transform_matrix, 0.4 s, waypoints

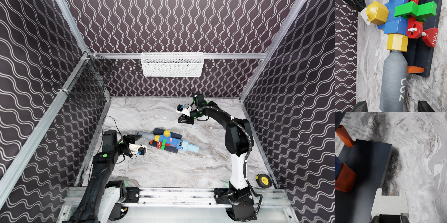R 416 -27 127, 2 76 -65, 99 -9 -8, 19. L 244 210 170, 60 -59 -55, -67 1 -74, 51. Camera -104 45 890, 62 1 -79, 1 -100 0
right matrix: 0.116 0.993 0.017 0.416 0.645 -0.089 0.759 -0.027 0.755 -0.077 -0.651 0.127; gripper: 0.019
left matrix: -0.443 -0.670 0.595 0.244 -0.808 0.011 -0.590 0.210 0.389 -0.742 -0.546 0.170; gripper: 0.051

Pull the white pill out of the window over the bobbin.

right matrix: 0.007 1.000 -0.002 0.452 0.438 -0.002 0.899 -0.018 0.899 -0.007 -0.438 0.083; gripper: 0.001
left matrix: -0.446 -0.665 0.599 0.244 -0.810 0.015 -0.587 0.210 0.381 -0.747 -0.545 0.170
